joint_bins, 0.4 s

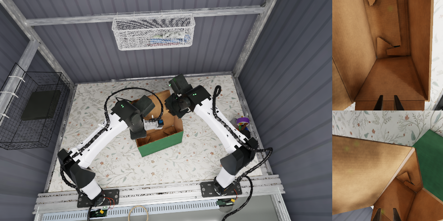R joints 31 98 105 -69 -11 80, 335 -70 252, 30 41 -86, -65 -57 -50, 13. L joints -45 102 106 -88 -3 38, 248 70 205, 11 -4 -99, -99 -12 -11, 13. Camera -87 -37 962, 51 -2 -86, -7 -100 -1

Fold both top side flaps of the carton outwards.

126 121 104 149 126 125 33 129 125 118 136 130 130 32
